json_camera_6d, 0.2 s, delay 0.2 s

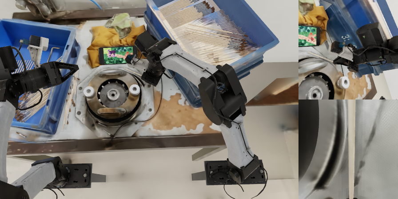R 7 -83 940, -14 28 95, 45 -84 31, 4. L -232 -93 707, 75 -33 58, 60 -4 -80, 28. Camera 877, 0 -34 -94
{"right": {"position": [0.007, -0.083, 0.940], "rotation": [-0.883, -0.470, 0.003, 0.447, -0.838, 0.314], "gripper": 0.004}, "left": {"position": [-0.232, -0.093, 0.707], "rotation": [-0.287, -0.943, -0.168, 0.601, -0.041, -0.798], "gripper": 0.028}}

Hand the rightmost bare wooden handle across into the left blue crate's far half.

{"right": {"position": [-0.024, -0.118, 0.848], "rotation": [-0.598, -0.802, 0.010, 0.765, -0.567, 0.306], "gripper": 0.000}, "left": {"position": [-0.232, -0.093, 0.707], "rotation": [-0.288, -0.943, -0.168, 0.603, -0.042, -0.797], "gripper": 0.028}}
